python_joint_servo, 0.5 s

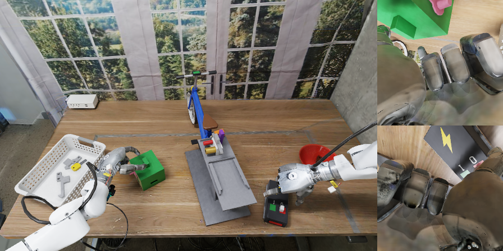R joints -17 -69 -45 -89 -87 68 -27, 458 -275 78, 20 -6 -98, -25 -97 0, 93, tips -52 -114 238, -50 -225 238, -11 -149 138, 9 -149 135, 27 -154 126. L joints 67 63 18 -121 -6 31 19, 558 251 113, 38 -51 -77, 81 59 1, 53, tips -59 136 235, -58 199 234, -27 152 133, -6 155 129, 17 164 122. Camera 30 38 850, 70 4 -71, 5 -100 0
right.servo_j([-0.297, -1.202, -0.781, -1.546, -1.514, 1.179, -0.468])
right.gripper.move(0.093)
right.move_thumb(-0.052, -0.114, 0.238)
right.move_index(-0.050, -0.225, 0.238)
right.move_middle(-0.011, -0.149, 0.138)
right.move_ring(0.009, -0.149, 0.135)
right.move_little(0.027, -0.154, 0.126)
left.servo_j([1.177, 1.104, 0.312, -2.119, -0.112, 0.541, 0.326])
left.gripper.move(0.053)
left.move_thumb(-0.059, 0.136, 0.235)
left.move_index(-0.058, 0.199, 0.234)
left.move_middle(-0.027, 0.152, 0.133)
left.move_ring(-0.006, 0.155, 0.129)
left.move_little(0.017, 0.164, 0.122)

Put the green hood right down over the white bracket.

right.gripper.move(0.095)
right.move_thumb(-0.051, -0.114, 0.238)
right.move_index(-0.049, -0.224, 0.238)
left.servo_j([1.098, 1.037, 0.413, -2.060, -0.061, 0.542, 0.328])
left.gripper.move(0.015)
left.move_thumb(-0.055, 0.145, 0.233)
left.move_index(-0.054, 0.189, 0.233)
